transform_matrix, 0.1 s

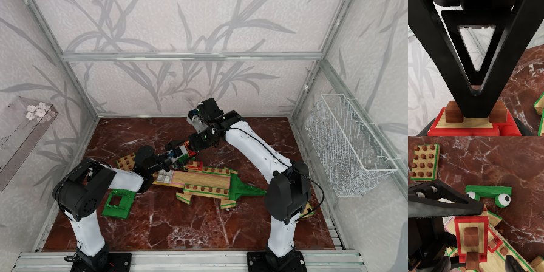R 368 -24 228, 29 46 -84, 59 -78 -22, 50. L 378 0 192, 50 -87 1, -74 -44 -51, 63. Camera -130 -57 876, 64 0 -77, 0 -100 -1
right matrix: 0.753 0.590 0.292 0.368 0.429 -0.776 0.462 -0.024 0.499 -0.223 -0.837 0.228; gripper: 0.050
left matrix: -0.443 -0.745 0.499 0.378 -0.243 -0.436 -0.867 0.000 0.863 -0.505 0.012 0.192; gripper: 0.063

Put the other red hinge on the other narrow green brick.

right matrix: 0.753 0.588 0.297 0.373 0.425 -0.778 0.463 -0.012 0.503 -0.222 -0.835 0.214
left gripper: 0.021
